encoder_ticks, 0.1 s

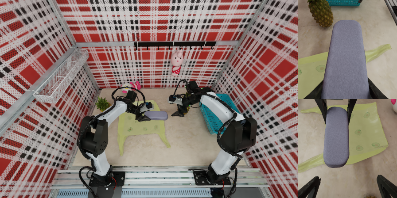R joints 14 106 95 -61 -41 -69, 368 -99 187, 6 69 -72, 100 -2 7, 94. L joints -18 106 80 -43 48 62, 346 59 137, -1 -78 -62, -100 0 2, 61. Camera -53 57 795, 64 0 -77, -1 -100 -1
2206,3253,3134,1348,1580,1258,94,1841,3259,2956,1560,2597,2754,61

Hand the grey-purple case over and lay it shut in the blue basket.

2204,3255,3136,1288,1558,1248,95,1841,3259,2956,1560,2597,2754,20
